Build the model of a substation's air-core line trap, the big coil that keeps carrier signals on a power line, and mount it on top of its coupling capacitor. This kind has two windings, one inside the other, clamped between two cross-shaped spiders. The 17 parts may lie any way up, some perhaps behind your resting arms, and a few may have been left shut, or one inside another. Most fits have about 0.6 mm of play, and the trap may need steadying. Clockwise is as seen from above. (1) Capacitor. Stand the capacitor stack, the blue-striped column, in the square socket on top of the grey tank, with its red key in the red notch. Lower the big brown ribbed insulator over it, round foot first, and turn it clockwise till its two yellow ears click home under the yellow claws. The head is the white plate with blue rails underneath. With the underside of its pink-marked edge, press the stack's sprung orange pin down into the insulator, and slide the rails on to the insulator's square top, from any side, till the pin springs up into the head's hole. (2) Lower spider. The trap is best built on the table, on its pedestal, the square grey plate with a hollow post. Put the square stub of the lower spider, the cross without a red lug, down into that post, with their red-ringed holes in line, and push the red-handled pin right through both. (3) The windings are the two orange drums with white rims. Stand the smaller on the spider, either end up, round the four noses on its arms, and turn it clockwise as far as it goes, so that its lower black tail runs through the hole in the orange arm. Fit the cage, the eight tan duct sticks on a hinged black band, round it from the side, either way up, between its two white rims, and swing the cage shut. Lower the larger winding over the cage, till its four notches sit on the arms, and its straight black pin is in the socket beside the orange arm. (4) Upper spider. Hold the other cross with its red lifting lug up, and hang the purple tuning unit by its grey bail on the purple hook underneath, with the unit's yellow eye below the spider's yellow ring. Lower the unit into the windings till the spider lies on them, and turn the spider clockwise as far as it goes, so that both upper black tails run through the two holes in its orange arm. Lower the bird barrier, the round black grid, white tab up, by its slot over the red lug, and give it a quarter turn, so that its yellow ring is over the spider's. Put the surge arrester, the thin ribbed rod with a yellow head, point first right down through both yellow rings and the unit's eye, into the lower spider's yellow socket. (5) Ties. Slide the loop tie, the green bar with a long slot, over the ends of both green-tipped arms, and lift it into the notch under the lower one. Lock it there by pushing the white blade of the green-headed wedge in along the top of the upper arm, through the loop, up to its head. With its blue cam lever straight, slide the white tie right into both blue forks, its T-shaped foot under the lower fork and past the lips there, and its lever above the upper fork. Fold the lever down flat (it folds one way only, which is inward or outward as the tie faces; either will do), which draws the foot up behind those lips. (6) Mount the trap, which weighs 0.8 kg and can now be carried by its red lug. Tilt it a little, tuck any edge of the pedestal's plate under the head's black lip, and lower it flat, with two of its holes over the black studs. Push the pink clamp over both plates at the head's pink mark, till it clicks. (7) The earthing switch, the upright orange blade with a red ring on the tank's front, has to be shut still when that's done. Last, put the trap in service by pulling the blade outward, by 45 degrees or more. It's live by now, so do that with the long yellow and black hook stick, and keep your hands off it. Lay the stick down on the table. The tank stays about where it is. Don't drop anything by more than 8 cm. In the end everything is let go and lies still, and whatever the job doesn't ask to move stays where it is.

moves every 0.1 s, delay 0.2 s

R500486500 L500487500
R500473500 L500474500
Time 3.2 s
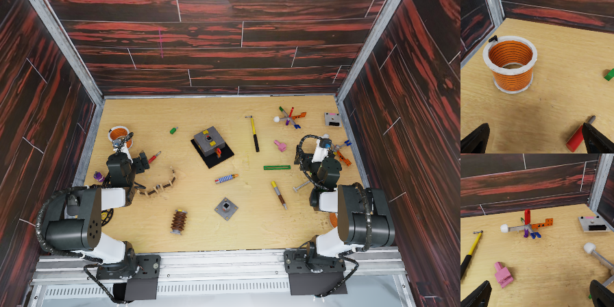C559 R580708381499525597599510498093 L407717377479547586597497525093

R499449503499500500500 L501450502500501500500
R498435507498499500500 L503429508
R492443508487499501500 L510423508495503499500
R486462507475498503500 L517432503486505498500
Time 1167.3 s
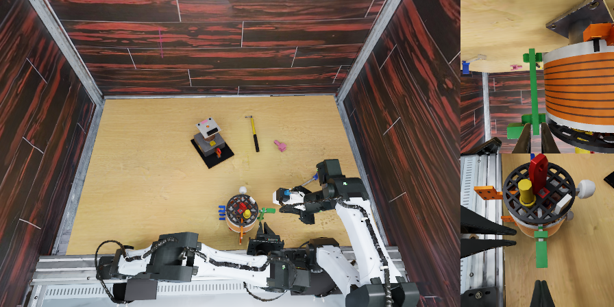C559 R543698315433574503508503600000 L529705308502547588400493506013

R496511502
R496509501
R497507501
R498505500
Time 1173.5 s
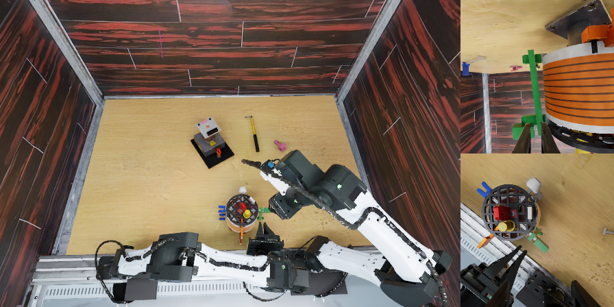C559 R537677314472594518578511562057 L529706308502547588400493506013

R496493503500535500500
R496498504501535500500
R495502504501535500500
R496513507501534497500
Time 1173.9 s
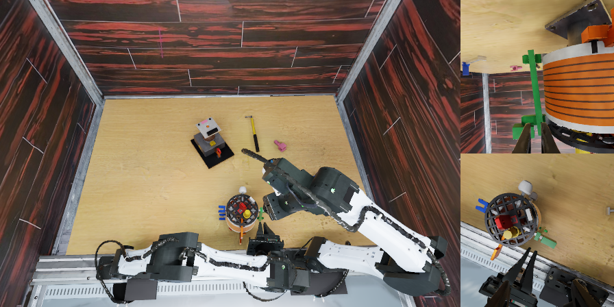C559 R534676312478595521592513537057 L529706308502547588400493506013

R497521509501532495500
R500519510501524495500
R501518511502517495500
R502515511502512496500
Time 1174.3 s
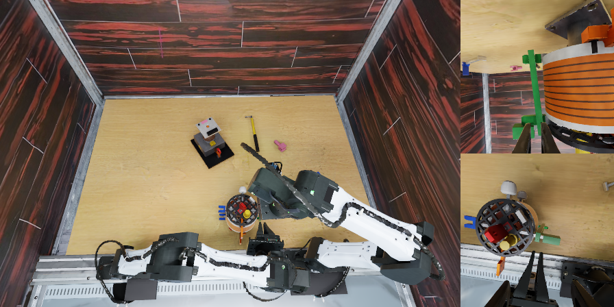C559 R532682311489597521599509510057 L529706308502547588400493506013

R503516511502509495500
R503515511502507495500
R502512510502505496500
R502508510503504497500
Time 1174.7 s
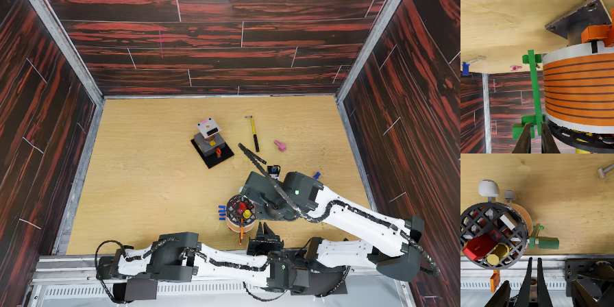C559 R532687311496598519600504499057 L529706308502547588400493506013

R503507509503503497500
R504507509503502497500
R505508509502502496500
R505508509502502496500
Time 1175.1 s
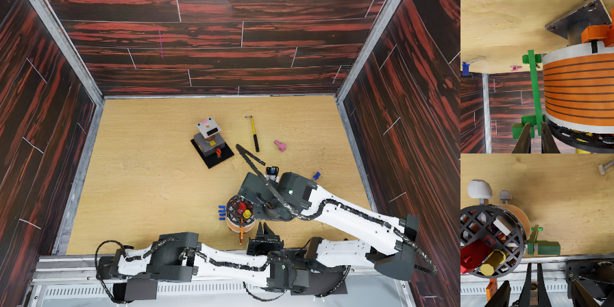C559 R532691312498598518600503497057 L529706308502547588400493506013

R504506508502501496500
R503504507502501497500
R502502507503501497500
R503501507503501497500
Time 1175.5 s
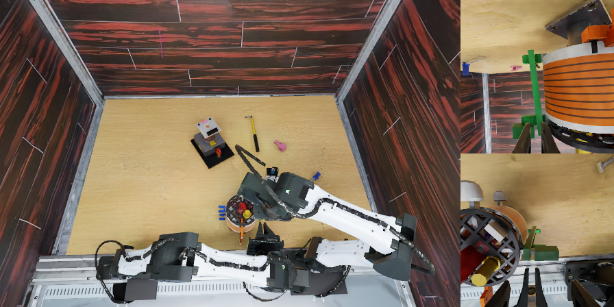C559 R532693312500598517600501495057 L529706308502547588400493506013

R503501507503500497500
R504501506503500497500
R504500506503500497500
R504500506503501497500
R504500506503501497500
R504500506503500497500
R504500506503500497500
R504500506503500497500
R504500506503500497500
R504500506503501497500
R503500506502500498500
R503500505
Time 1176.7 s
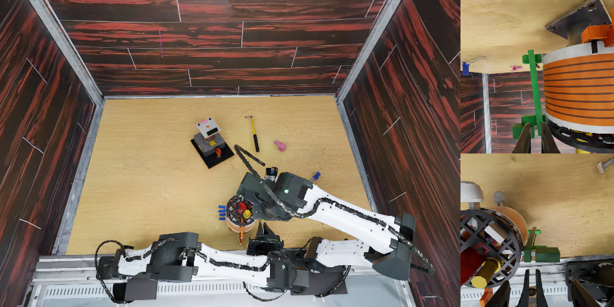C559 R532693313500598518600501495057 L529706308502547588400493506013

R502500504
R502500503
R502500503
R502500503
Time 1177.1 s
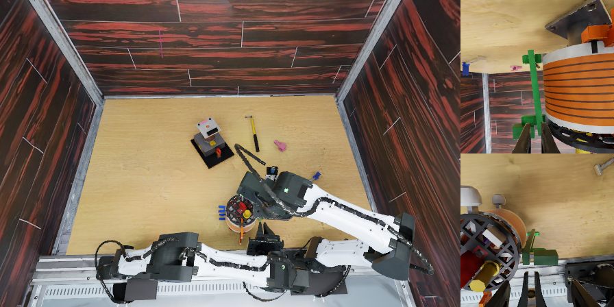C559 R532693313501598518600500494057 L529706308502547588400493506013

R502500503
R501500503
R501500503
R501500503
R501500503
R501500503
R502503504
R502506505502500499500
R502509505
R501509505
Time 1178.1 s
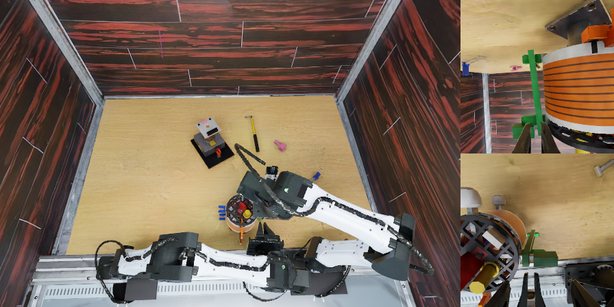C559 R533694314501598519600500494057 L529706308502547588400493506012

R500508506
R500507506502499501500
R500505505
R499505504
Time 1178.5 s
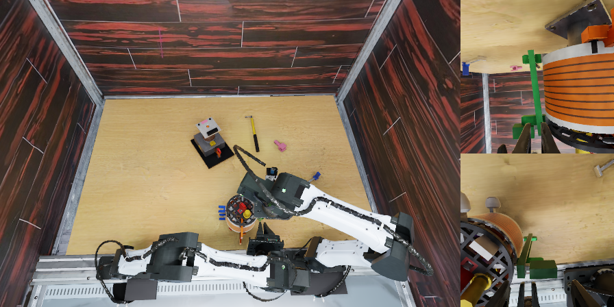C559 R533697315503598519600498494057 L529706308502547588400493506012

R499504504
R499504503
R500503503
R500501503
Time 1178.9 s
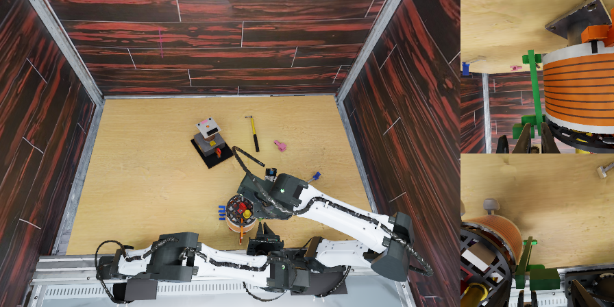C559 R533700315503598519600498495057 L529706308502547588400493506012

R499500503
R499500502
R499500502
R499500502
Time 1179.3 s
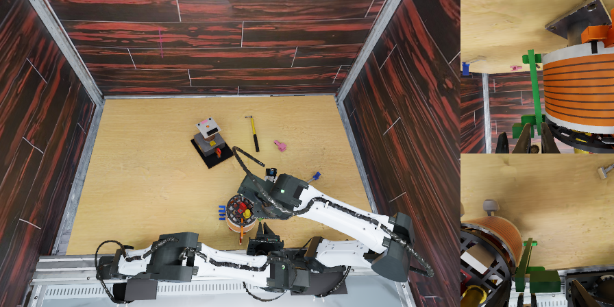C559 R533700316502598519600499495057 L529706308502547588400493506012

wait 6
R501500501
R501499501500500501500
hold
hold
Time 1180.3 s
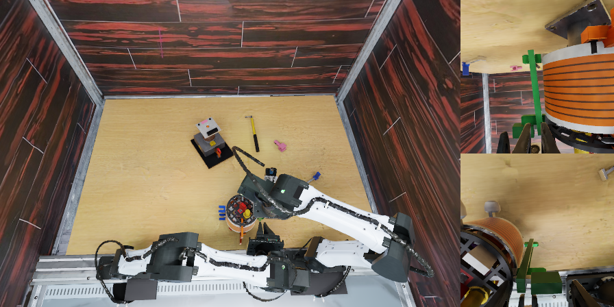C559 R533700316502598520600499495057 L529706308502547588400493506012

R501499499
R501499498
R501499498
R501499498500500500495
R501499498500500500495
R501499498
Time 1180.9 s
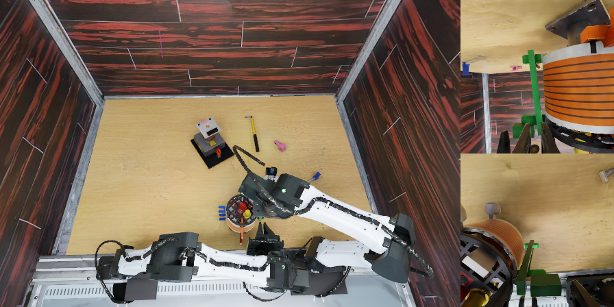C559 R533700317501598521600500495056 L529706308502547588400493506012

R501499498
R501499498
R501499498
R501499498
R501499498
R502499498
R502499499
R502499499
R502499499
R501499499
R501499499
R501499499
R501499499
R501499499
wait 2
R500499500500501501495
R500499500500501501495
R500499500500500501494
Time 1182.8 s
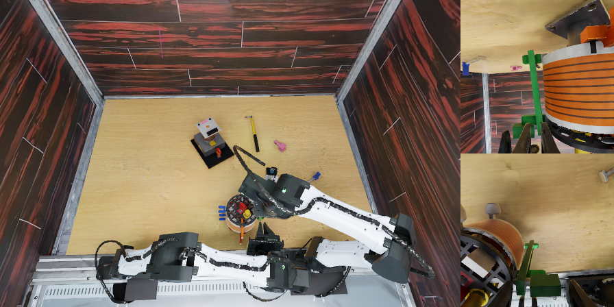C559 R533700317501598521600500495052 L529706308502547588400493506012

R499499500500500501494
R499499500500500500494
R499500500500500500494
R499500500500500500494
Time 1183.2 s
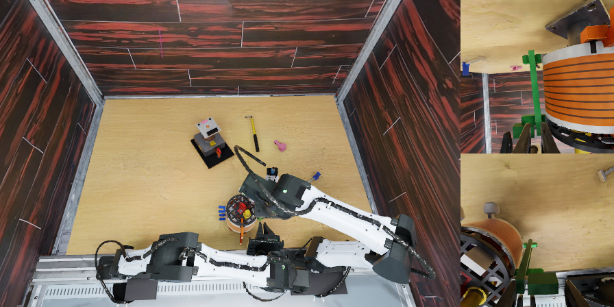C559 R534700316501598521600500495044 L529706308502547588400493506012

R499500501500500501494
R499500501500500501494
R499500501500500501494
R498500500500500501494
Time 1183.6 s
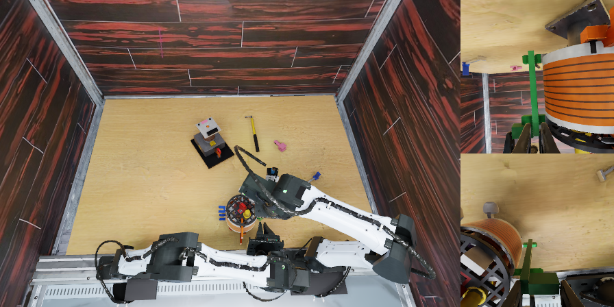C559 R534700316501598521600500495036 L529706308502547588400493506012

R498500500500500500495
R498500500500500501507
hold
hold
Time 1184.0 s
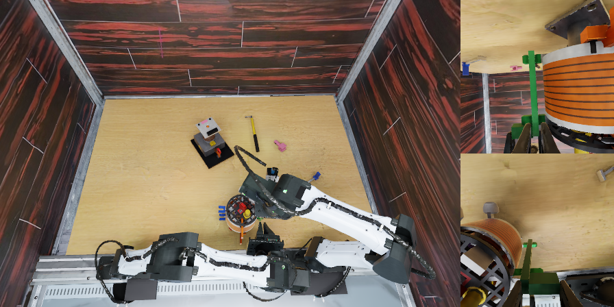C559 R534700316501598521600500495035 L529706308502547588400493506012

hold
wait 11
R500500500500500500514
R501501501
R501500500500500499506
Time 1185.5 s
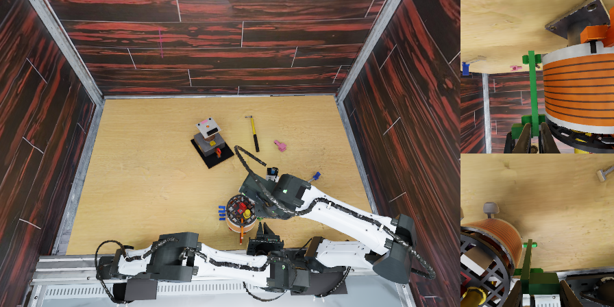C559 R534700316501598521600500495037 L529706308502547588400493506012

R502501499
R503501499
R503501499
R503501499
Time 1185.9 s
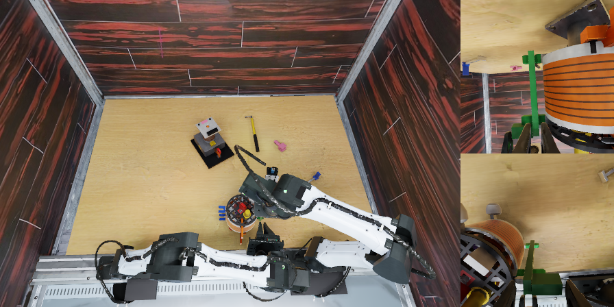C559 R533700317500598521600501494046 L529706308502547588400493506012

R503501499
R503496498
R503491496499499498500
R503482494
R502473492
R503479493
R506489494499500497500
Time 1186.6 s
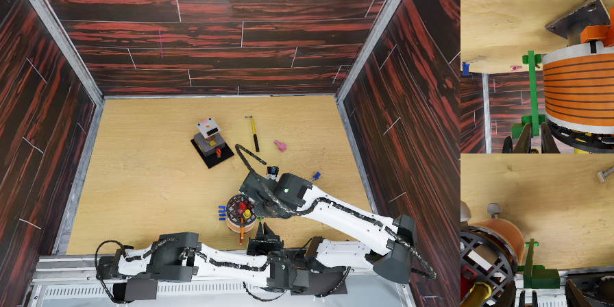C559 R533697316500598521600502494046 L529706308502547588400493506012

R508498495498500496500
R506498496498500497500
R505498497499500497500
R504498498
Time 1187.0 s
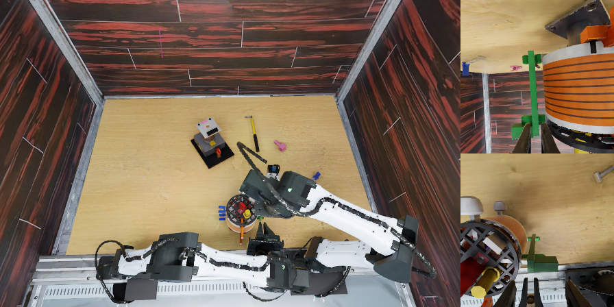C559 R533693315499598521600502495046 L529706308502547588400493506012

R503498498
R503498498
R503498498
R503498499
R503498499
R502498499
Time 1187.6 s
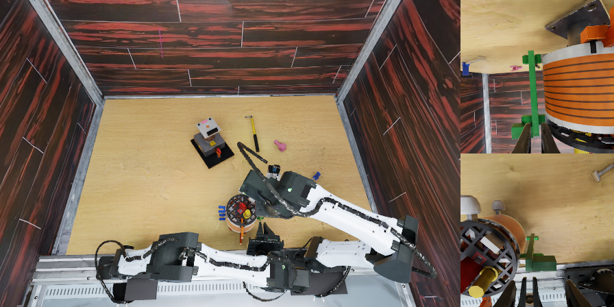C559 R533693315500598521600501494046 L529706308502547588400493506012

R502498500
R501498500
R501498500
R501498500
R501498500
R501498500
R501498500
hold
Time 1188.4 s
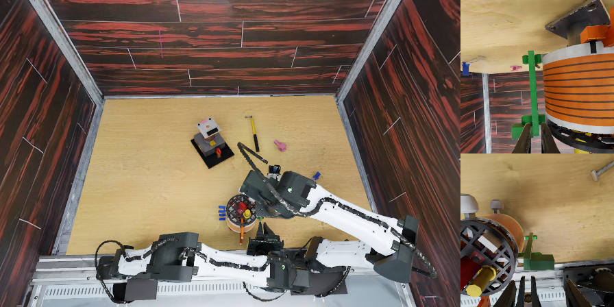C559 R534693315501598521600501494046 L529706308502547588400493506012

hold
hold
hold
hold
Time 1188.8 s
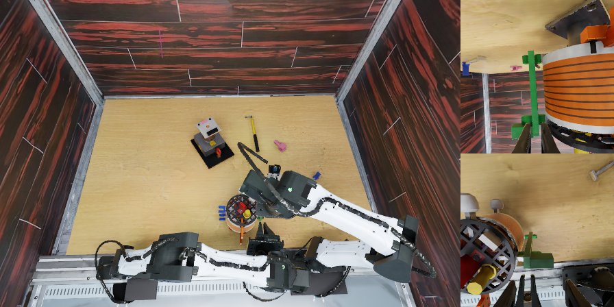C559 R534693315501598520600500494046 L529706308502547588400493506012

hold
hold
hold
R498491502504500503486 L494499489498501500500
R497482504507501507486 L489498478497502501500
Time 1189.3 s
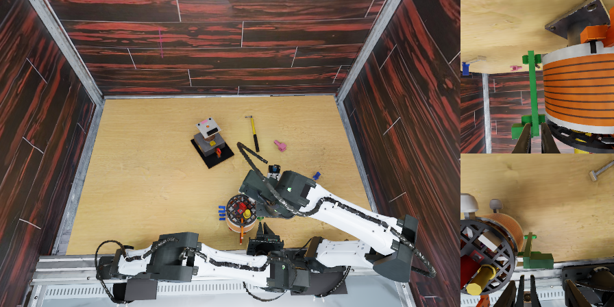C559 R534693315502598520600500494046 L529706308502547588400493506012

R499472511510506510492 L481498467494502500500
R503467516511511513500 L477496459491502497500
R505473515509511510500 L479493468491500495500
R511483520506516507500 L476489471490498493500
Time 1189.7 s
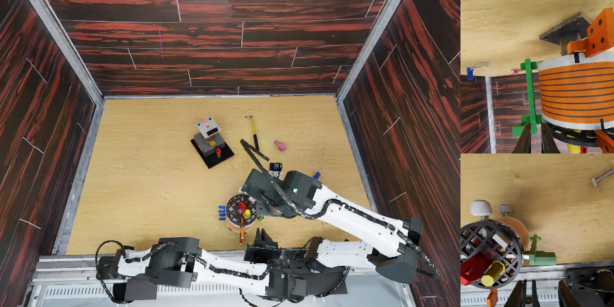C559 R533688316496596526600506494033 L526708302503548588401490509012

R514489525505520505500 L472489472490497492500
R519496531503524503500 L461489477490494493500
R520501534502525502500 L455487479490492493500
R513503525501517502500 L466488488492493493500
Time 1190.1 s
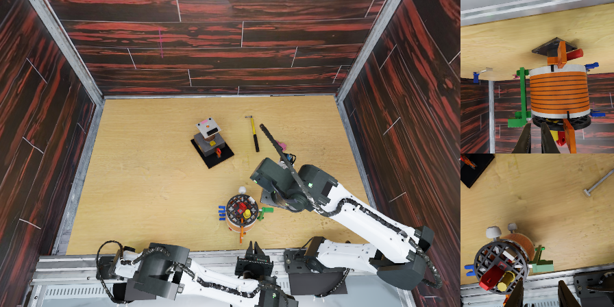C559 R536682322494594533597514478032 L520707292506554584401494511012

R513507525500517502500 L465487499493489493500
R515510528500519502500 L462488506493486492500
R521517532499522502500 L459488513493483491500
R523522532498523501500 L461486517492482489500
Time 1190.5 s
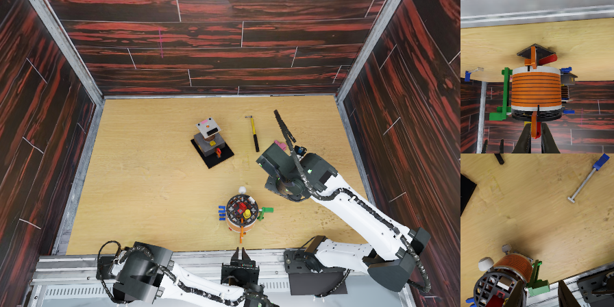C559 R542683330502595532590512458032 L510705289504558581400499505012

R517519524499516502500 L472488516493485490500
R517523520498515502500 L476490516494485491500
R520526519497515502500 L477493515494485491500
R521527518497515502500 L477494514495486492500
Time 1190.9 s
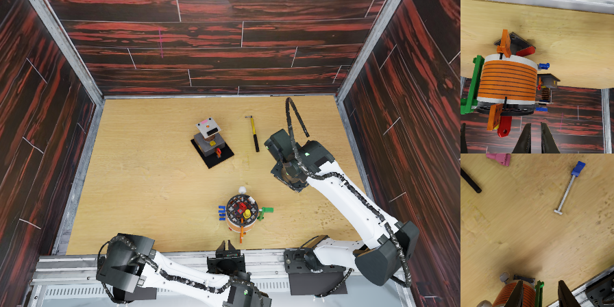C559 R550689339511595528579509439032 L500701293498561579401508491012

R521531517496515502500 L476493515495485492500
R520533515497514503500 L478493514495486491500
R522536514496515503500 L477494514495485491500
R514527510498510504500 L482495509495489493500
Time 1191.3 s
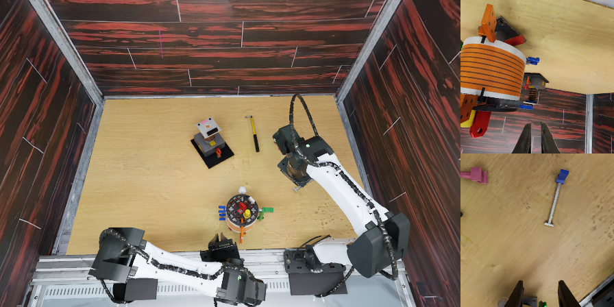C559 R558696344517596522568505427032 L494700298492564577403514478012

R512528509499509504500 L484495509495489492500
R513532507499508504500 L482496510495488492500
R517538506498509504500 L480496512495486492500
R515542504498507504500 L478495515495484489500
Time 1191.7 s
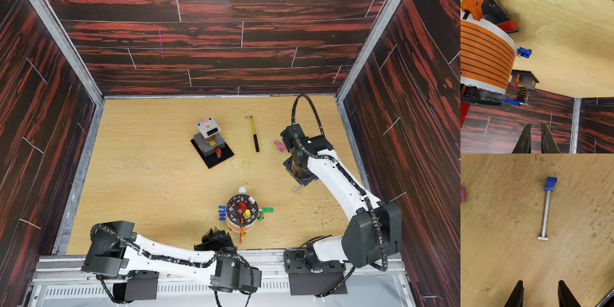C559 R565704347520597517559502419032 L490699302488566574407519468012

R511542504500504504500 L475495516495482488500
R505536505501501504500 L473496517495480487500
R502529507502500504500 L474496516495479486500
R499518507502499504500 L475497514495480486500
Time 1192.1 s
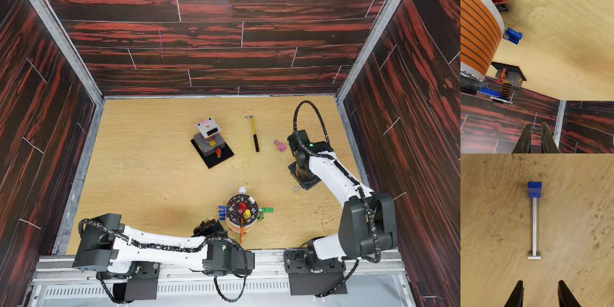C559 R571716347522597511551498414032 L483698308482569570415525454012

R498511505502499504500 L476498513495480485500
R498507502501499503500 L478499511495481486500
R498507499500499503500 L480499510496482486500
R498507497499499503500 L482500508496482487500
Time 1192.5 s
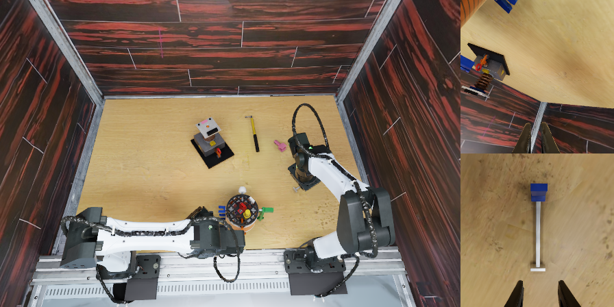C559 R572721349521597513551500414032 L475696314476573564429532438012

R498507497499499503500 L482501508496482487500
R498507497499499503500 L484500508496482486500
R498507497499499503500 L484500507496482486500
R498507496499499503500 L486500507496481486500
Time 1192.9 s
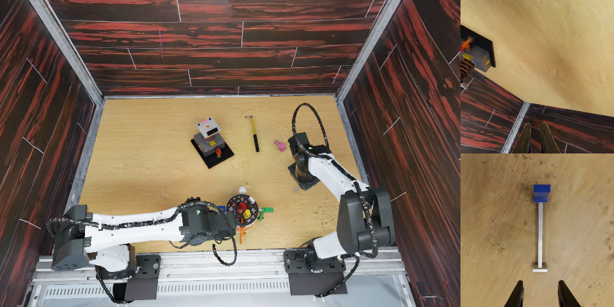C559 R571721350521597514551501414032 L468696318473577558444537426012

R498507496498499503500 L486500508496480486500
R498507496498499503500 L486500508496480486500
R498506496499499503500 L487499508496480485500
R498506496499499503500 L487498508497480484500
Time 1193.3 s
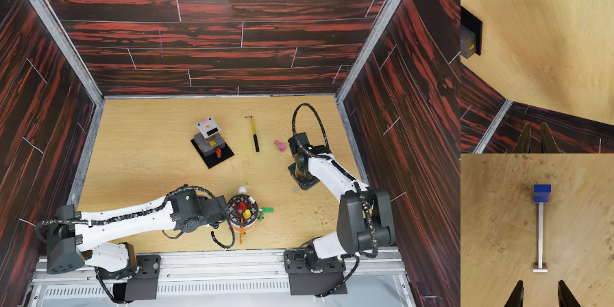C559 R571721350521597514551501414032 L462696322469581551463539416012

R498506496499499503500 L488498508497479484500
R498506496499499503500 L489497507497479483500
R498506497499499503500 L490497507498480483500
R499504498 L491495507499480483500
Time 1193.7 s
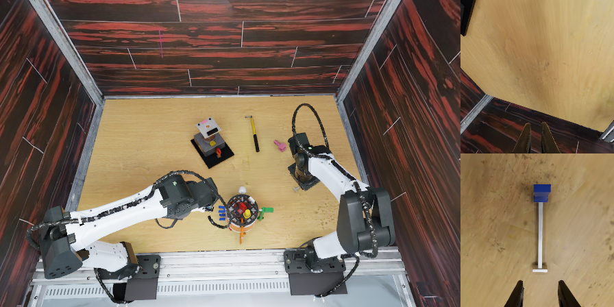C559 R571721350520597513551501414032 L456695325468585542485539409012

L492494508500480483500
L492494508500480483500
L492493509501480482500
L493491509502480481500
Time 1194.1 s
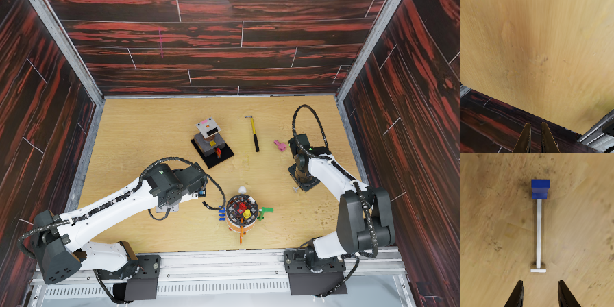C559 R571722349519597513551501414032 L450695328469589534508538408012

L493490509503480481500
L494490509504480482500
L494489509504480482500
L494488510505480482500
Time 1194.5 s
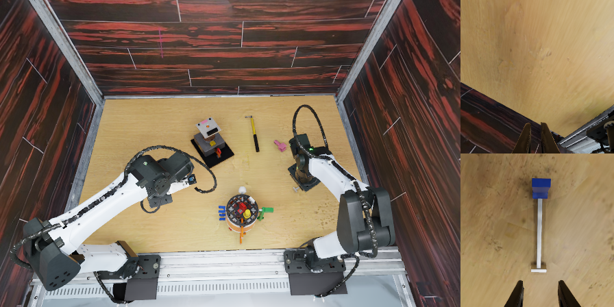C559 R571722349518598513552501414032 L443694330472592528531536412012

L494487511506480481500
L495486511507480481500
L495485511507480481500
L495484512508481482500
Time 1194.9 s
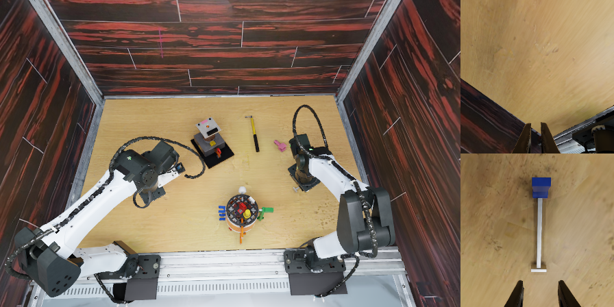C559 R571722349518598513552502414032 L437693332476594524552533422012

L494484512508481482500
L493483512509481482500
L493483512510481482500
L493482512511481483500
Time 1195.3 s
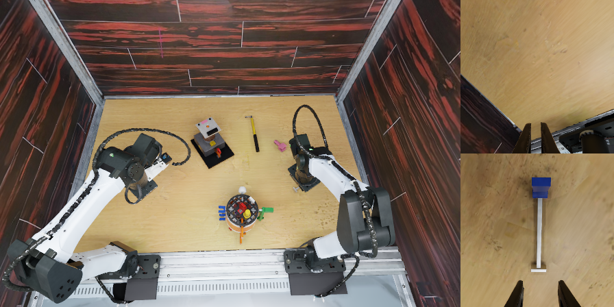C559 R571722349518598513552502414032 L432691333481596522571529436012

L493481512512481483500
L492481512512481484500
L492480513512481484500
L491480513513481485500
